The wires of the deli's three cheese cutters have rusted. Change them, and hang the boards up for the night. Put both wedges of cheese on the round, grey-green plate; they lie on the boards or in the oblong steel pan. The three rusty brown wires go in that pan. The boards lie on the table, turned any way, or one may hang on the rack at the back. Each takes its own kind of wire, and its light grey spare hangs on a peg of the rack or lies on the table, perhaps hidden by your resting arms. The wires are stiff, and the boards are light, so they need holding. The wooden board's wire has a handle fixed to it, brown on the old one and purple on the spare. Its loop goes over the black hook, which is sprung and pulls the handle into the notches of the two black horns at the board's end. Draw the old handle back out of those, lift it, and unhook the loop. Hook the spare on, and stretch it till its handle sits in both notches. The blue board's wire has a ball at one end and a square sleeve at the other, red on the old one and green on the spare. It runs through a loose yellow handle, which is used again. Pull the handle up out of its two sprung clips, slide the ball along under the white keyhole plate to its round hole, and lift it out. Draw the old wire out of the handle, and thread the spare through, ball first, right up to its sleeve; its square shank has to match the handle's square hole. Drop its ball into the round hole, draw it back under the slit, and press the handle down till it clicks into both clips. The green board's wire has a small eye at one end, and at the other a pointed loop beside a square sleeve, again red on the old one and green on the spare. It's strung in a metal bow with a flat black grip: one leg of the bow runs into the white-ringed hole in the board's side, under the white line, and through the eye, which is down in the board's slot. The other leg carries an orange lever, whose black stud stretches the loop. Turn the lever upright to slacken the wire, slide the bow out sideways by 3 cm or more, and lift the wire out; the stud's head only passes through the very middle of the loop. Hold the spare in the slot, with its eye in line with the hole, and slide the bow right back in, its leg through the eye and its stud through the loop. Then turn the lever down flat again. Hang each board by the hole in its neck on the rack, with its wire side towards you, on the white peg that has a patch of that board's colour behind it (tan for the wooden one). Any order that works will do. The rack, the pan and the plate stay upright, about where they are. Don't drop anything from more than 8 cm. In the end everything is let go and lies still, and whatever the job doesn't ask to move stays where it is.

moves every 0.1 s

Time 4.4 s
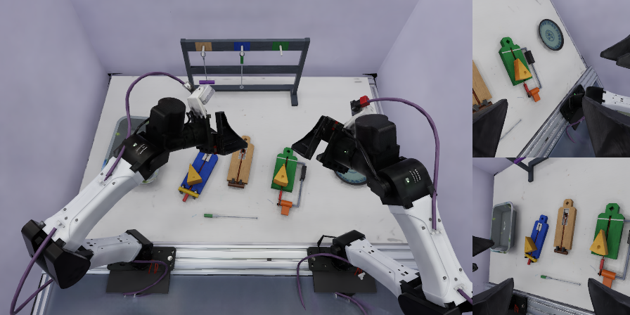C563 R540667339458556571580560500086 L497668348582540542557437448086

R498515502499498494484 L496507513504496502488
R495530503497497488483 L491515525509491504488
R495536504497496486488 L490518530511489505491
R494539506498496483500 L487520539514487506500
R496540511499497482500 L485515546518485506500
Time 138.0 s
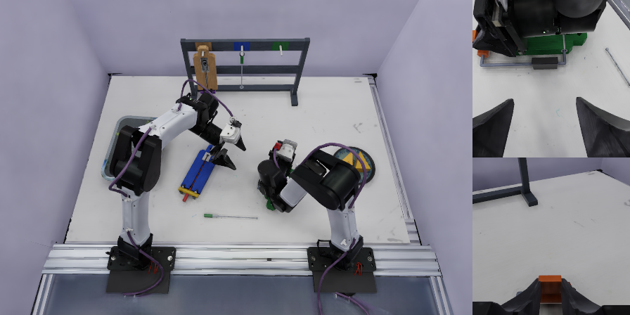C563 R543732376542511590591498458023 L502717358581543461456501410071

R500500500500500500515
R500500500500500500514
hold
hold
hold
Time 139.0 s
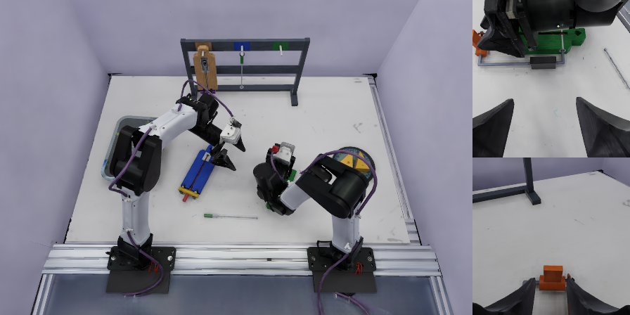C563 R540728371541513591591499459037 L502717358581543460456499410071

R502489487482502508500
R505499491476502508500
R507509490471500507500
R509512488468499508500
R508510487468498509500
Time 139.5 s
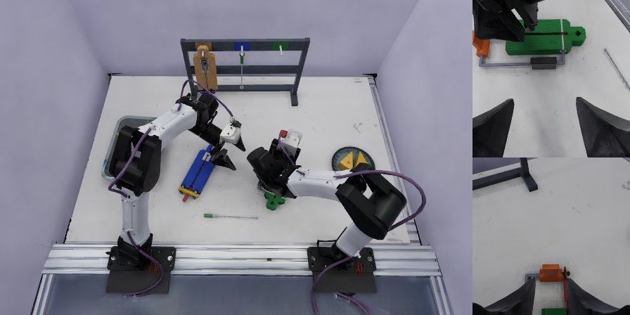C563 R541723369540537584590500457037 L502717358581543461456500410071

R505507486468498511500
R503504486469498512500
R502501487470498513500
R500499486471498513500
R499497486471498514500
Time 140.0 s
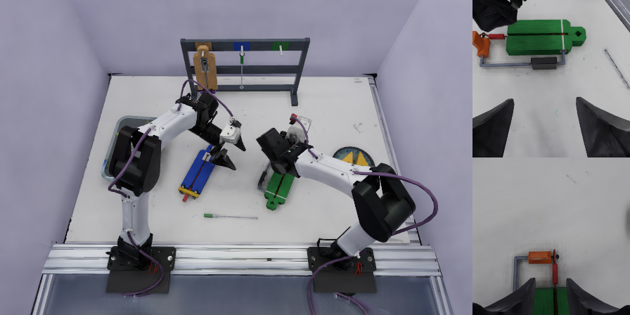C563 R543724366533567567590498457037 L502717358581543461456500410071

R498496487474498513500 L513504495499500500500
R497497487476498512500 L527506489
R497499487478498510500 L538507485498500501500
R496500488477497510500 L538513488
R497501490478497509500 L530517496
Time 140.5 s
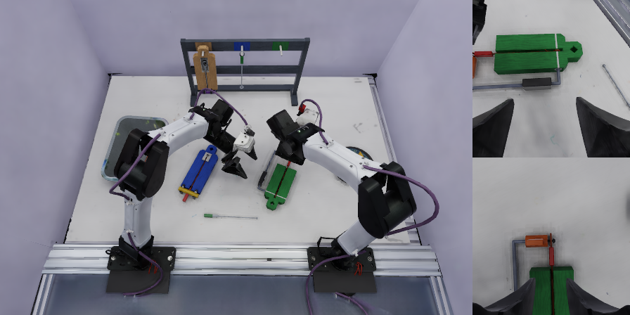C563 R543722364524583551590501456037 L511719351579543457454497412071

R497501491480497509500 L521521502501497499500
R497501491484497507500 L513517506501497499500
R496507493489497505500 L509511508501497499500
R495511497492497503500 L506509507
R496514500495498502500 L503509504
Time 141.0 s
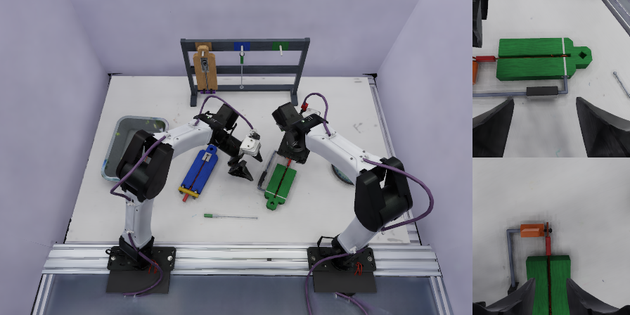C563 R544723361518591537590500457037 L516723351581543460456499410071

R497514502496498502500 L502509503
R498514503497499502500 L501509502
R498515503497499502500 L501509502
R499516502497499502500 L501509501
R499517502497498502500 L500509501
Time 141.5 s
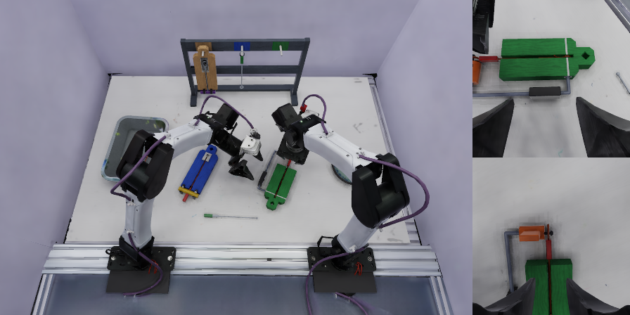C563 R544726362517592536590500457037 L516723352581543461456500410071

R499513501497498502500 L500508500
R498510502498499502500 L500506500
R497508501 L500502500
R497507501
R498507500498499501500
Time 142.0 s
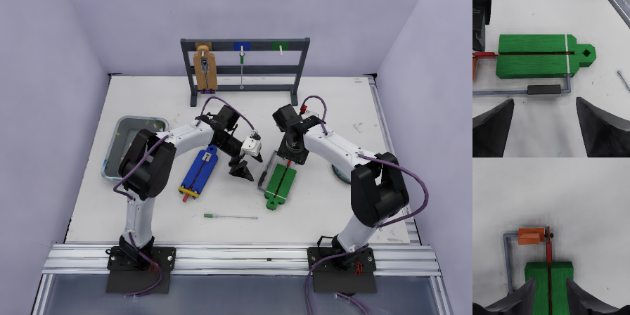C563 R544728363516592536590501457037 L516725352581543460457498410071

R498507499497499501500
R498506499
R499504499
hold
hold
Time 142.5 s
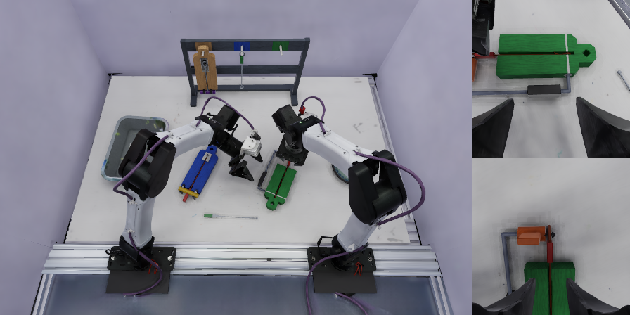C563 R543729362515593534591500458037 L516725352581543460457498410071

hold
hold
R501502504501500500488 L504501499501500502500
R501505506501500501488 L508503498502500503500
R502513507501500501491 L511509497501500503500
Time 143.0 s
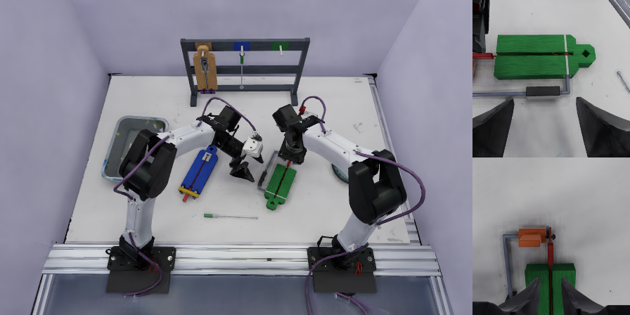C563 R543730363515593534591501458026 L517726351580545460456498410071

R502519506 L512513498
R501521504 L511516500
R499515504 L506514502
R499511505 L505512501
R499509505 L505510501
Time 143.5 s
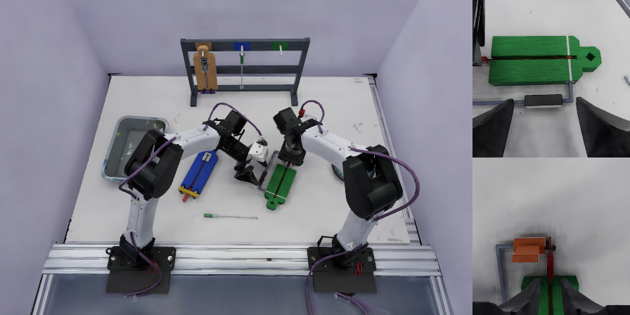C563 R544736364515593534591501458026 L520730350579546460456498410071

R500510503 L505510500
R501512502 L505511499
R501511502 L505512499
R501511503 L505511499
R500509502 L504509500
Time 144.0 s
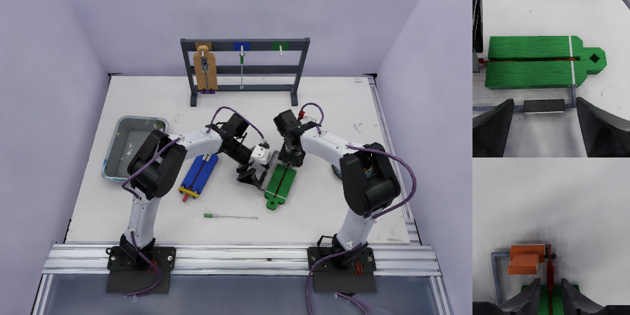C563 R544739365514593534591501458026 L522733349579546460456498410071

R500506501 L502507500
R499503500 L501504501
L500504501
L500503501
L500504501
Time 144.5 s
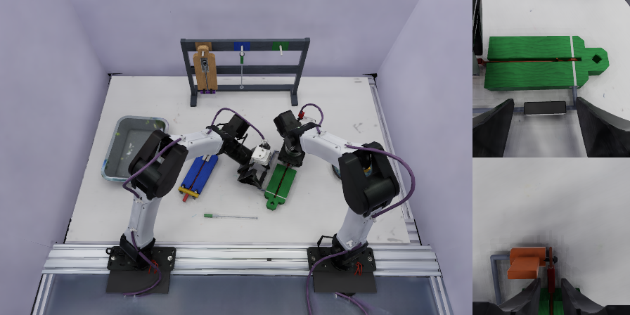C563 R544740366514593535591502458026 L523733349580546460456498410071

L500503500
L500503500
hold
hold
hold
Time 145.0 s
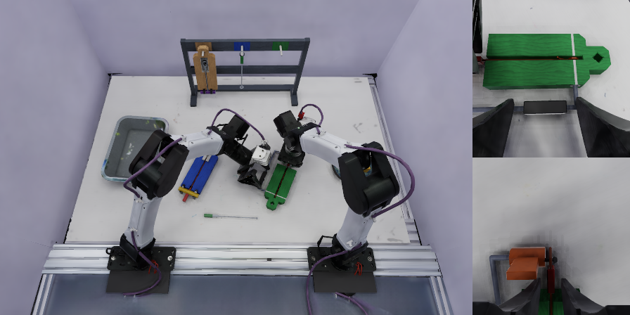C563 R544741366514593534591501458026 L522734349579546461457498410071

hold
hold
R500500500500500500474 L500500500500500500460
R500500500500500500474 L500499500500500500460
R500500500500500500484 L500499500500500500460
R500500500500500500493 L500499501501500500460
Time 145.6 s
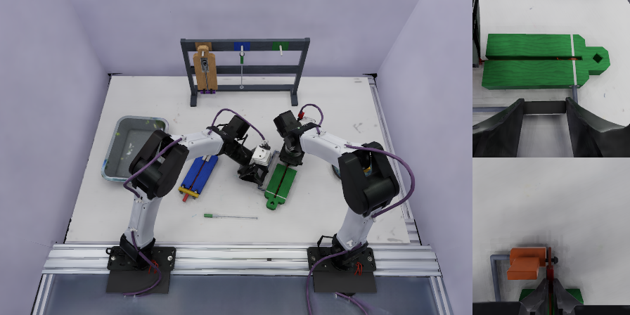C563 R544740366514593535591501459007 L522734349579546460457497410047

R500500500500500500493 L500499501501500500460
R500500500500500500493 L500500500501500500460
R500498500501500500493
R500496500502501499493
R500496500
R501496500
R501496501
R501496500
R501496500
R501496500
R501496500
R501497500
R501497501
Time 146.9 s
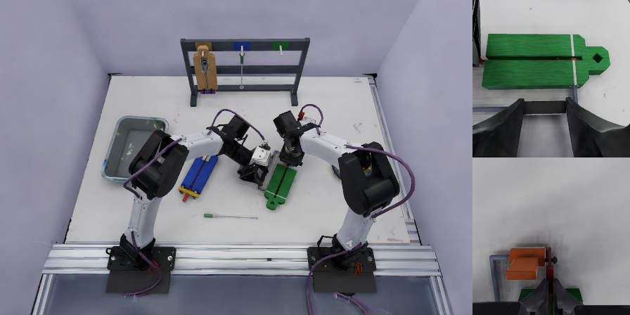C563 R545740365515592535591501458007 L522734349580546461457498410047

R501497501
R500497501
R500497501
R500498501
R500498501
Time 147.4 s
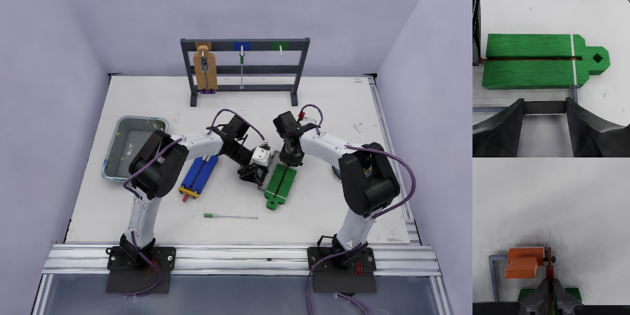C563 R545740365516592536590501457007 L523734349580546461457498410047

R500498501
R499498501
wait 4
R500498501
R500497500501500500494
R500497500
hold
hold
hold
L497499501
L495499502
L493499503499499500490
L491499503499498500490
L489499503
L488499503499498501490
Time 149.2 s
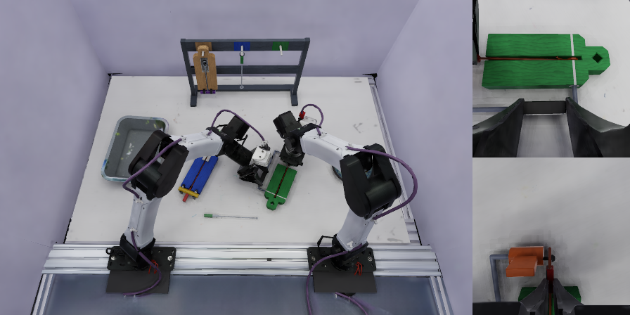C563 R545739365516592537590501457007 L522734349580546461457498410047

L488499504499499501490
L488500505499501500490
L488499505
L489499505
L491499504
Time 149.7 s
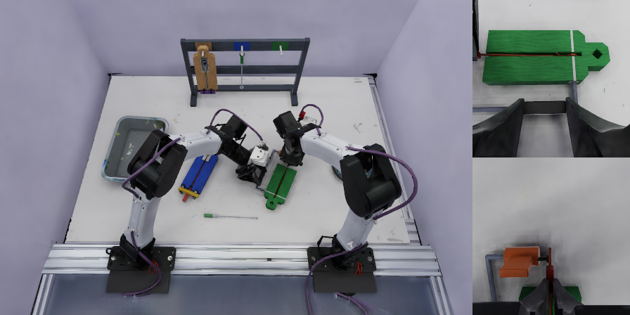C563 R545739365516592537590501457007 L521734349579547461456499410047

L493499503
L493499503
L493499503
L494499503
L497499501
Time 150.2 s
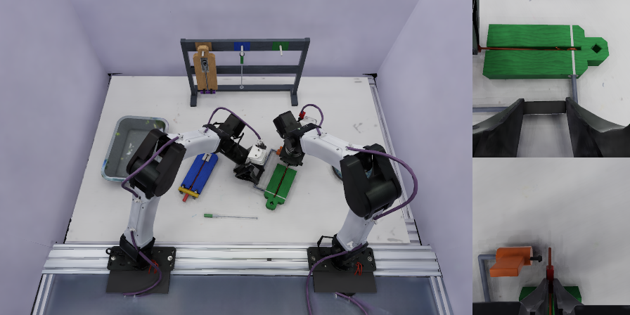C563 R545739365516592537590501457007 L519734350579547461456498410047

hold
L502499499
L503499499
L503499499
L503499499
L502499499
L502499499
L502499499
L502499499
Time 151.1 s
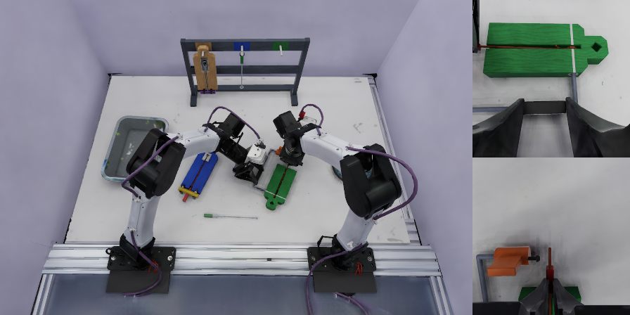C563 R545739365516592537590501457007 L519734350579547461456498410047

L499499501
L496499502
L494499503
L491499504
L489499505
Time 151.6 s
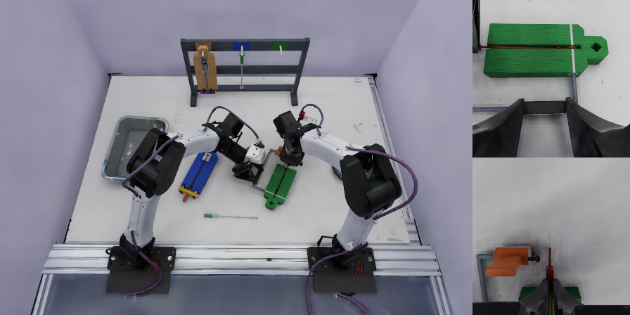C563 R545739365516592537590501457007 L518734351579545460456498410047

L487499506
L490499505
L493499504
L495500502
L496500502
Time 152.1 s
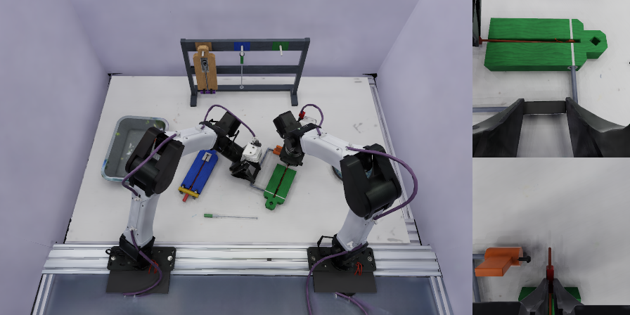C563 R545739365516592537590501457007 L516734351580545459456497410047

L496500502
L496500502
L497499502
L497499502
L498499502
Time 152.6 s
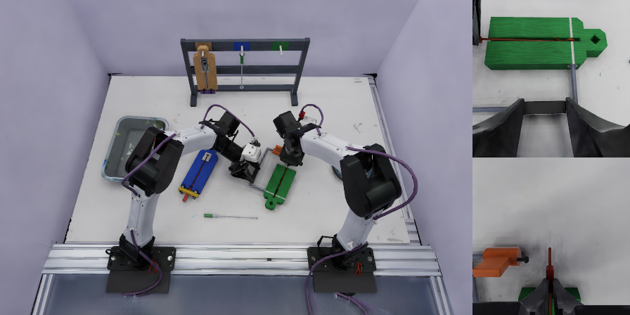C563 R545739365516592537590501457007 L516734352579545459456497410047

hold
hold
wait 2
R500492500
R500482500
R502466504
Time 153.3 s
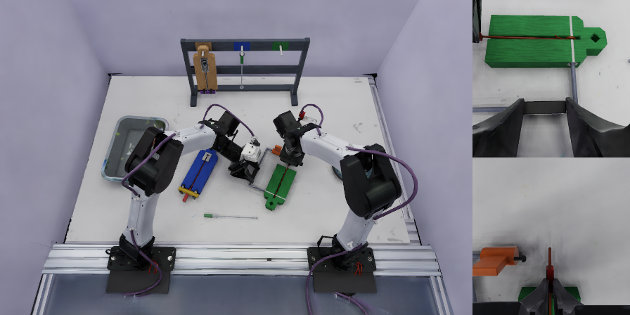C563 R545738365516592536590501457007 L515734352579545459456497410047

R503451509
R506454523
R510467533
R515483536
R509497538496500498493
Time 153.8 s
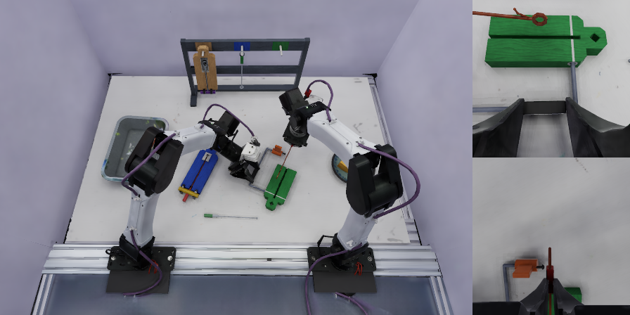C563 R547723377516590541589504456007 L515734352579545459456497410047

R501505538495499498493
R494504537495499500493
R484505534496501501493
R477506531496503501493
R472509526496504501493
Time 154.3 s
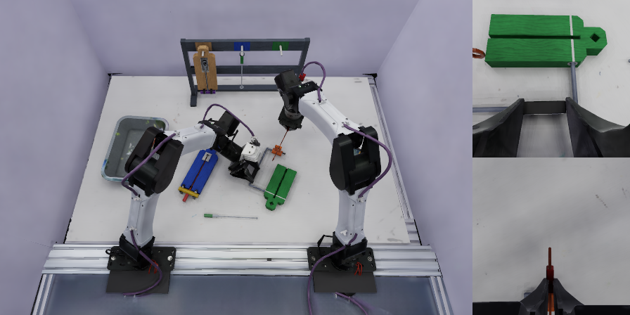C563 R544724393518590539589502454007 L515734352579545459456497410047

R468515523496505501493
R466518518495505501493
R469518515496506500493
R480523508496505499493
R492525501497505499493
